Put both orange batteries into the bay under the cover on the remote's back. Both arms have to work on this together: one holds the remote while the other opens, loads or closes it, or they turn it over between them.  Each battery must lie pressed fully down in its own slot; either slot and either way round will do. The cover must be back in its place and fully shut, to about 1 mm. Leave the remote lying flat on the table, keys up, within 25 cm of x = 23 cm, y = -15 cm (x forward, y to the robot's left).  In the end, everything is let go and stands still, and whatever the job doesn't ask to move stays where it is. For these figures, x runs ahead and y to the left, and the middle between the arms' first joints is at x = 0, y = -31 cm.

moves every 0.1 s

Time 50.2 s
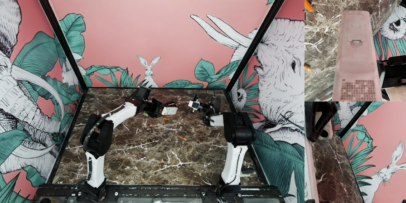C550 R547675397408496540533435568079 L525682379582555517537427557048

R527499522481516502500 L512516487518501512490
R530500521480517502500 L511512486520501512490
R532500521479518502500 L511511485523501513490
R527501517483515502500 L507506488520501510490
R530500512482516501500 L508507485521502511490
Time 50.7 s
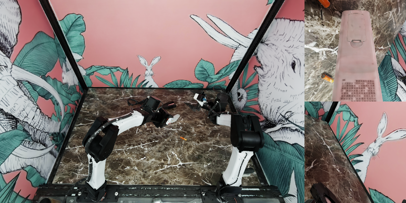C550 R557673403418504557547449572079 L531691370574564522552426543048

R531501507481517501500 L506511482522502513490
R524502505484514501500 L501509487518500511490
R523504500484514500500 L500514481518501513490
R521512497480514500500 L498520479518501515490
R518517492477514499500 L496525472520502518490
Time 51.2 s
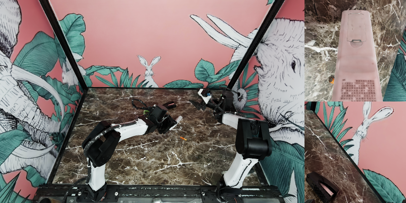C550 R566670403428514568559460570079 L536695362568566532562425522048

R517518489476515498500 L494528467520503520490
R509521485476513497500 L489530466519503521490
R503526483476511496500 L485532466519503522490
R495530480476509496500 L480532466519503522490
R486532476476506495500 L477532466518502523490
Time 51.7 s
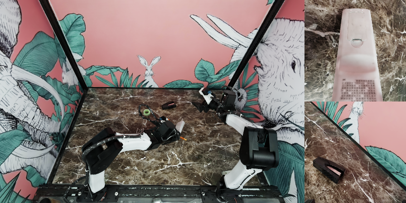C550 R568672398439533572568473569079 L538701349560567545575434497048

R476532472476503494500 L473530467518502523490
R472531470476502494500 L471529468518502524490
R468531470478501494505 L468527471518502523490
R467530470479500494505 L467524475517501522490
R473527474482500495500 L468520481515500519490
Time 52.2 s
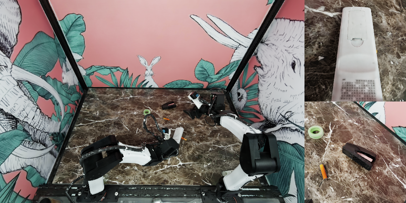C550 R555679388441553561565485575084 L535707337551566555585452478049

R474526473484499495500 L469517484514500517490
R474524472485499494500 L469514485514500516490
R470524469486497494500 L469512484515500516490
R479520475488498495500 L473509490512499513490
R483521472488498494500 L474506491513499512490
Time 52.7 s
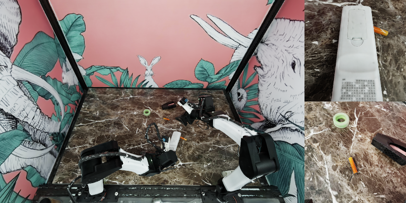C550 R544685379442564550560491580084 L530711330545564562589468468048

R485521468489498493500 L473503492513499511490
R479521461488496491500 L472502489515499512490
R483518466490496493500 L475499492514499510490
R487519466490496492500 L476497494515498509490
R490521463489496490500 L475494495516498509490
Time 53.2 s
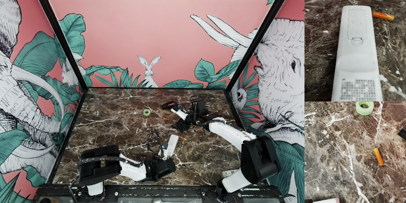C550 R536689368445573541554494584084 L525713324541562567590482461048

R486523456488495488500 L474492494518498509490
R489519463490496490500 L477490497516498506490
R494520461490496489506 L478490500516497505490
R498521460491496488506 L479491501517497504490
R497522456491494487500 L479492500517497504490
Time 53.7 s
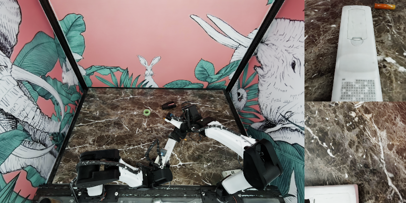C550 R531694354451582530546495589089 L520715320539558572589495455048

R499519464492496489500 L481492501515496503490
R502521472493497491500 L484500504512495502490
R505523479494499492500 L486507507510495501490
R504525480494498493500 L485513506509495502490
R503520484495499494500 L484511506508495503490
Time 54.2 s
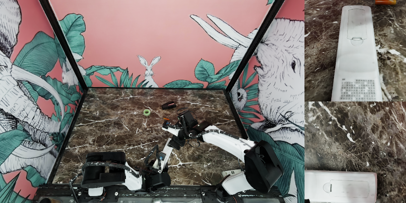C550 R530699345456587524541496591089 L518718319539554575589499454048

R502518489496499495500 L487504506508495501490
R502518492497500496500 L488501505507495501490
R502519494497500497500 L486502505507495501490
R501520495497500498500 L486503505506495502490
R500519496497500498500 L485504505506496502490
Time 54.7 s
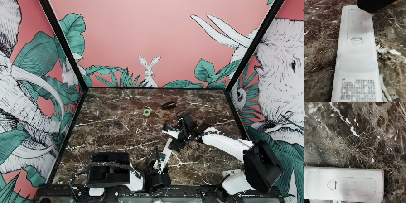C550 R530702343458588523541496591089 L519719319539552576589498455048

R499520497497500498500 L485505504506496503490
R499519497497500498500 L484505504505496504490
R500517496497500498500 L483505504505496505490
R500514496497500498500 L483506503504496505490
R500513496497500498500 L483506503504496505490
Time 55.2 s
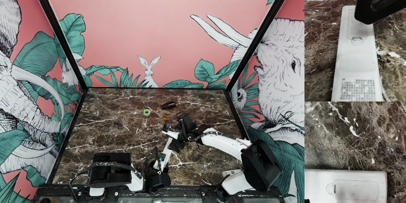C550 R530704344458587524541495591089 L520719319540550577589497455048

R500513496496500498500 L483506503504496505490
R500513495496500497500 L483506503504496505490
R501513495496500497500 L483506503504496505490
R501513495496500497500 L483505503504497505490
R501513495496500497500 L485505502503498505490
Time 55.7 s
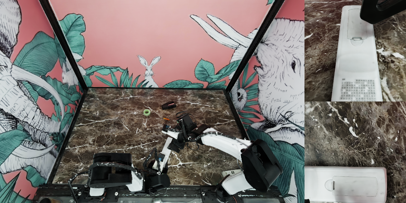C550 R530704344457587524541495591089 L518719320538549578590498457048

R501513495496500497500 L488506502502498505490
R501513495496500497500 L489506501502498505490
R500511495497500498500 L490506501502499505490
R500507496 L490506501501499505490
R501503498 L490506501501499505490
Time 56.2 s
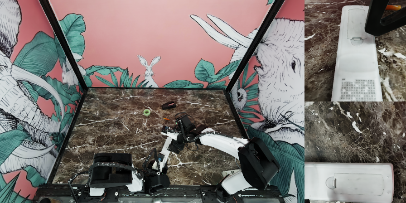C550 R530707343459589521541497591089 L518719320538548579590499457048

R501502499 L490506501501499505490
L490506501501499505490
L490506501501499505490
L490506501501499505490
L490506501501499505490
L492505500500499505490
L493505500500500504490
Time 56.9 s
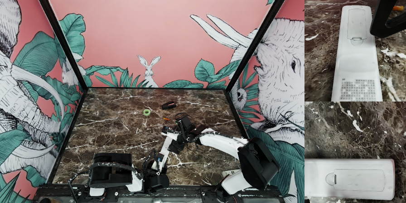C550 R530707342459589521541497591089 L517719320537548580591500458048

L494505500500500504490
L494505500500500504490
L495506499500500504490
L495506499500500504490
L495505499499500504490
L495506499499501504490
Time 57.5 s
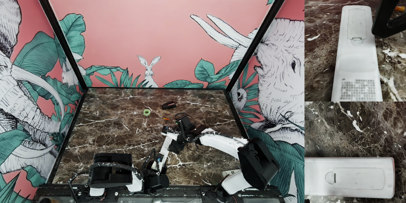C550 R530707342459589521541497591089 L517719320536547580591500459048

L495506499499501504490
L495506499499501504490
L496506499499501504490
L496505499499501504490
L496505499499501504490
L497505499497501504490
L498505499496500504490
L499505499494500503490
L501504498493501503490
L501504497493501503490
L501504497494502503490
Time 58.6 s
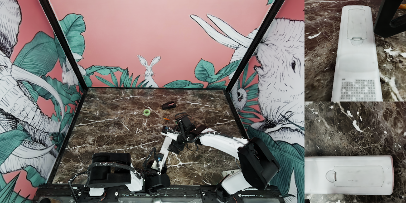C550 R530707342459589521541497591089 L516719320535550580592500460048

L501504497495502502490
L502504497496502502490
L502504497496502502490
L502504497496502502490
L502504497496502502490
L502504497496502502490
L502504497496502502490
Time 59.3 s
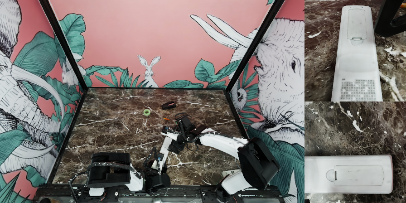C550 R530707342459589521541497591089 L516719320534550579592500460048

L502504497496502501490
L502504497497503501490
L502504497497503501490
L502504497497503501490
L502504497497503501490
L502504498497503501490
L502504498497503501490
L502503497497503501490
L501503497497503501490
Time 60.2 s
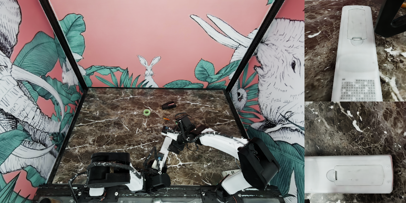C550 R530707342459589521541497591089 L516719320534551579592500460048

L501503497497502501490
L501504497497502501490
L501503497498502501490
L501503497498502501490
L501503497498502501490
L501503497498502501490
L501503497498502501490
L501503497498502501490
L501503498498502501490
L501503498
L501503498
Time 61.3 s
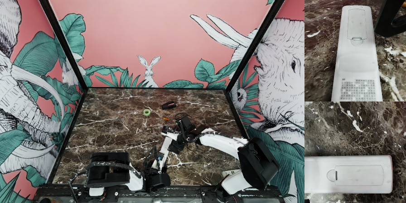C550 R530707342459589521541497591089 L516719320534551578592500460048

L501503498
R493502506501499500500 L500502499
R488504510 L500501499499501501490
R484504514502498501500 L500501499500500500490
R481498517504498502500 L500500499
R483491516506498503500
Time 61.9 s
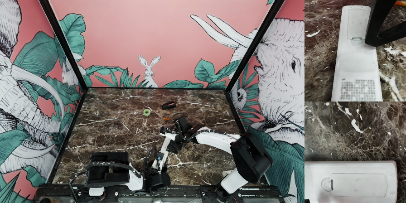C550 R529711344461590519540499591089 L516719320535552578592499460048

R486493513506498503500
R490497510504498503500
R491501508504499502500
R492503507503499501500
R493504506503499501500
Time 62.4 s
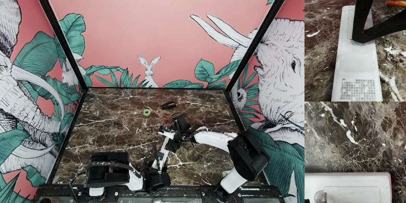C550 R527712346459589521540497592089 L516719320535552578592499460048

R495505504
R496503502
R496502501
R497501501
R497501500
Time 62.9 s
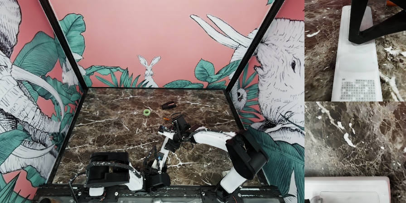C550 R526713347458588522540496591089 L516719320535552578592499460048

R497501500
R497501500
R497501500
R497501500
R498501500
R497501500
R498500500
R498500500
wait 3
R498503500
R498505500
R499508500
R500509500
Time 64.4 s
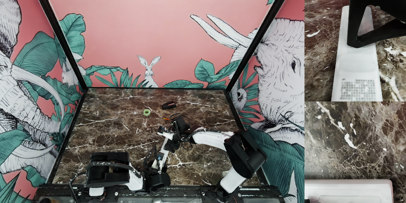C550 R525715347458588522540496592089 L516719320535552578592499460048

R500506501
R500503500
R501504499499499500495
R502504498499499499495
R502503498499499500490
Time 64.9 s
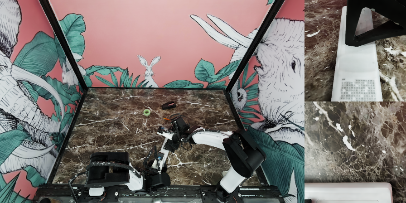C550 R525715348458588523540495592084 L516719320535552578592499460049

R502502498499499500490
R502502498499499500490
R502502499499500499490
R502502500500500499490
R502502500500500499490
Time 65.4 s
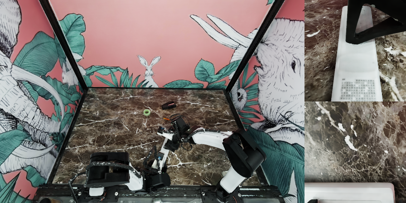C550 R525715347457588522539496592073 L516719320535552578592499460049

R502502500500500499495
R502502500500500499495
R503500500496500500495
R503498500493500502505
R502497500490499503500
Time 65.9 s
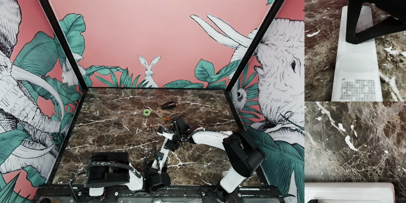C550 R525715347457588521539498592073 L516719320535552578592499460049

R501495499487499505500
R502494499486499505500
R502494499486500505500
R502495499490500504500
R502496499493500503500
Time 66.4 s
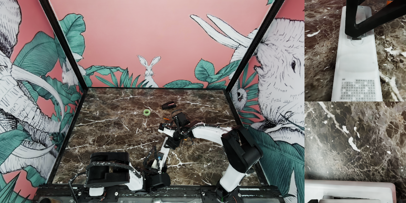C550 R525714348452587510539511592073 L516719320535552578592499460049

R502497499495500502500
R502498499496500501500
R501498499496500501500
R502498499496500500500
R502498499496500500500
R502498499496500501500
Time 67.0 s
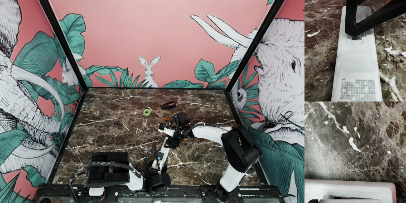C550 R525714348452587509539512591073 L516719320535552578592499460049

R502498499497500501500
R502498499497500501500
R502498499497500501500
R502498499497500501500
R502498499497500501500
R501498499
R501499499
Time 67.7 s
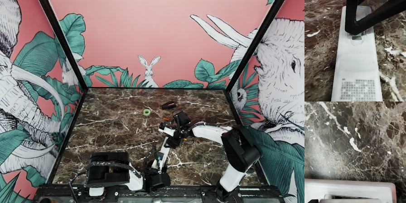C550 R525713348451587508538514591072 L516719320535552578592499460049

hold
hold
hold
R501500499499500499514
hold
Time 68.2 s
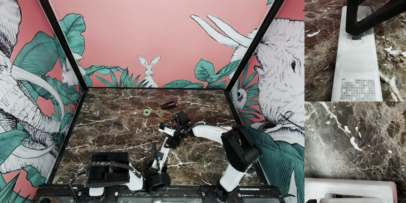C550 R525714347451587506539515591080 L516719320535552578592499460049

R501500500500500499496
R498497502501500500490
R497496503502499501493
R496497501
R496497501
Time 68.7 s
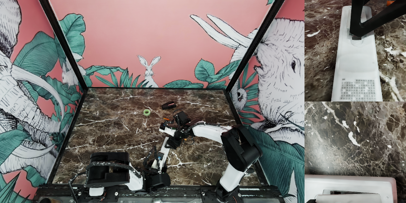C550 R526714347452588506539515591075 L516719320535552578592499460049

R496497501
R496497501501499501513
R496497501501499501513
R496496501502499501508
R495495503502499502500
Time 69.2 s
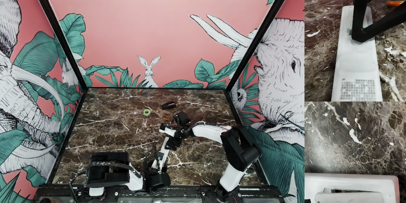C550 R527714347453588505540516590087 L516719320535552578592499460049

R495495503503499502500
R495495503503499502500
R494478503502500502500
R494461503
R494457503500505500500
R495459501498510499500
R497473497494515497495
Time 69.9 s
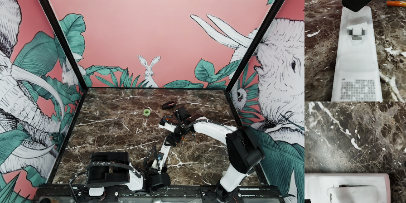C550 R526705348454589505544518588087 L516719320535552578592499460049

R498485494491519495495
R497490493490522493491
R497491496490523493494
R497493498491525493493
R497496498491526492500
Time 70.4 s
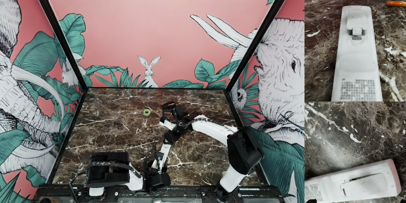C550 R526703346462592502565525571075 L516719320535552578592499460049

R498499497491526491493
R497499497492526491495
R497498498493526491494
R498498498494527491500
R497498498494527491494
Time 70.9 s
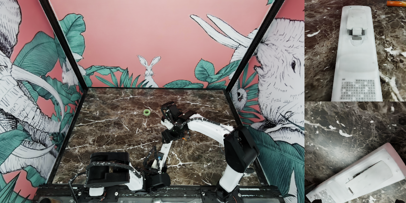C550 R525703344473596500586524546066 L516719320535552578592499460049

R498498498495527491495
R498498498496528491493
R498498498497528490495
R498498498498528490494
R498498499499528490500
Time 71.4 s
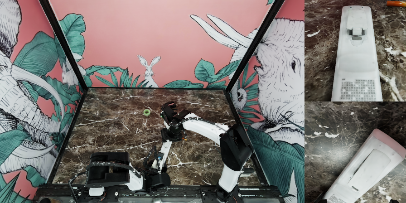C550 R525704343484599499598516515056 L516719320535552578592499460049

R499498498500528490494
R499498498500528490495
R499498498501528490493
R499498499503528491495
R500500499504527491494
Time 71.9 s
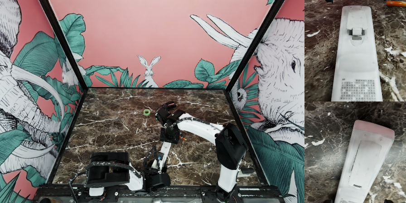C550 R524704341495600499599505484046 L516719320535552578592499460049

R500502499504526491500
R500505501504520493500
R500506502504514495500
R500506502504509496500
R500507502504506497500
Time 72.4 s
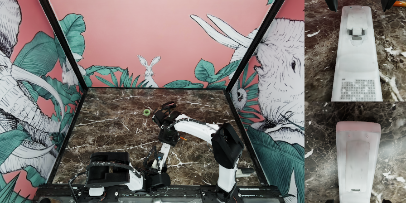C550 R524706341501600499594499465043 L516719320535552578592499460049

R499509501504504497500
R499510501504503497500
R500508500504502497500
R501507499504501497500
R501504499504501497500
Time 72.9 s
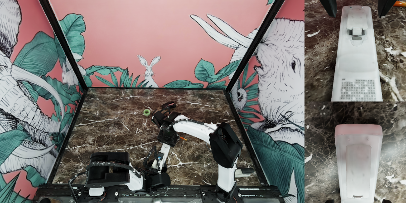C550 R524708341502600500593498463043 L516719320535552578592499460049

R501504499504501498500
R501503500503501498500
R501503500503500498500
R501502500503500498500
R501502500503500498500
R501502500503500498500
R501502500503500498500
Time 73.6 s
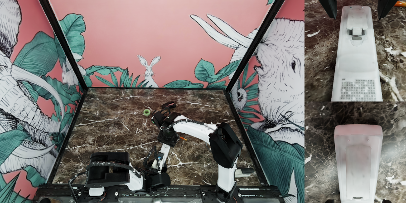C550 R524708341502600501593498462043 L516719320535552578592499460049

R501502499503500498500
hold
hold
R500498502
R500498501
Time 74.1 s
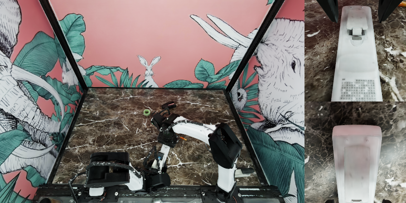C550 R524709341504600502593497463043 L516719320535552578592499460049

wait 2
R500501501
R501504502
R501507503
R501508503
R501506504
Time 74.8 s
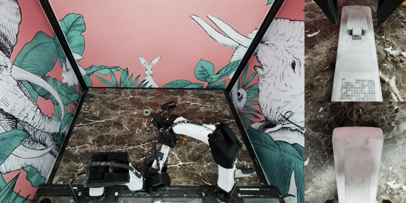C550 R524710341503600503593498462043 L516719320535552578592499460049

R502508504
R503510504
R503509503
R502507503
R502504503
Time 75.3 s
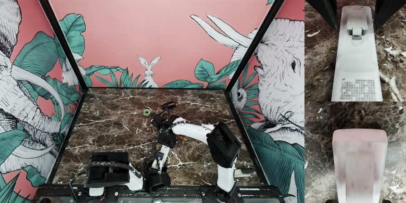C550 R524712342503600503593498462043 L516719320535552578592499460049

R502503503
R502503502
R503503502
R503503502
R503503502
R503503502
R503503502
R503503502
R503503502
R503503502
R502502502
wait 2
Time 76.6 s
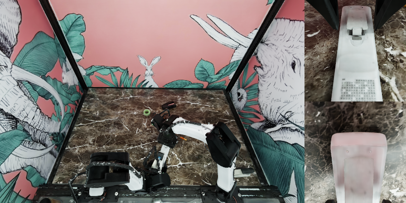C550 R524713342504600503592498462043 L516719320535552578592499460049

hold
hold
R501500500500499499495
R500500500500499500495
R500500500500500500492
R500500500500500500492
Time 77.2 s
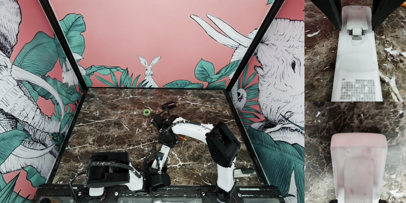C550 R524713342504600503593497463034 L516719320535552578592499460049

R500499500500500500492
R500499500500500500492
R500499500500500500492
R500499500500500500492
R499500501500500500492
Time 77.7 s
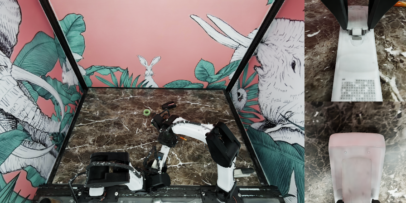C550 R525713342505600503593497463024 L516719321534552578592499460049

R499499500500500500492
R499499501500500500495
R499499501500500500506
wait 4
R498499499
R498499498
R497498496
R497498495
R496491492
R495483489
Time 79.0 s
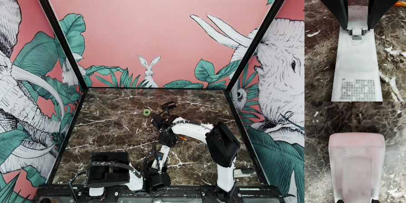C550 R525713342505600503593497463023 L516719321534552578592499460049

R496474485
R498465482502501501500
R514471482506501500500
R529479484510502499500
R537490485511502497500
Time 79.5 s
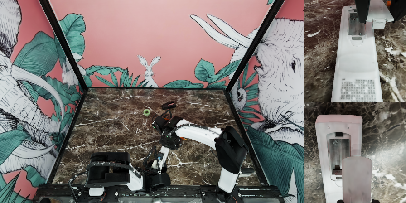C550 R529707336508600506593495464023 L516719321534552578592499460049

R537503488511502497500
R531509494512502498500
R524509497511501500500
R512510503510501502500
R502510506508501503500
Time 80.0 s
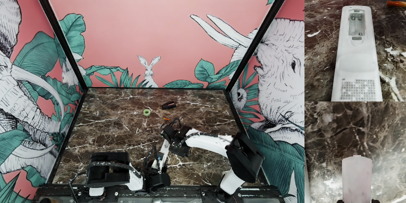C550 R541712331513598513593492464023 L516719321534552578592499460049

R498511506506501503500
R498511505505501503500
R500512503504501502500
R501510501
R501509501
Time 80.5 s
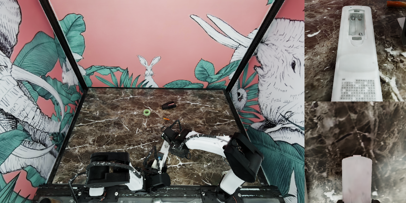C550 R541716332511598517593496463023 L516719321534552578592499460049

R500508501
R501510500
R502511500
R502508500
R501505500
